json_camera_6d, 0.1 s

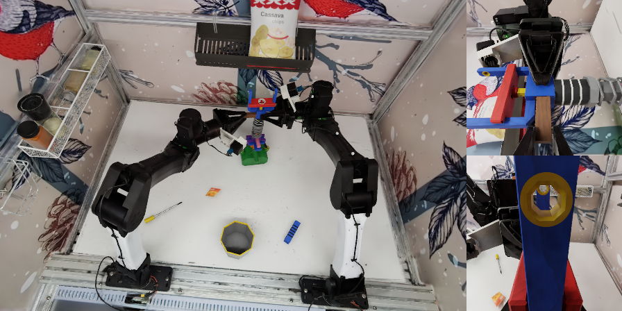R 99 -142 861, -100 5 -3, -5 -85 52, 32. L 29 -126 851, 88 -40 27, -2 53 85, 14. Camera 935, 1 -53 -85
{"right": {"position": [0.099, -0.142, 0.861], "rotation": [0.000, -0.524, -0.852, -0.055, -0.851, 0.523], "gripper": 0.032}, "left": {"position": [0.029, -0.126, 0.851], "rotation": [0.483, 0.750, -0.451, -0.021, 0.525, 0.851], "gripper": 0.014}}

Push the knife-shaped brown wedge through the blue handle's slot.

{"right": {"position": [0.091, -0.139, 0.861], "rotation": [0.000, -0.521, -0.854, -0.075, -0.851, 0.519], "gripper": 0.000}, "left": {"position": [0.029, -0.126, 0.851], "rotation": [0.485, 0.749, -0.451, -0.021, 0.526, 0.850], "gripper": 0.000}}
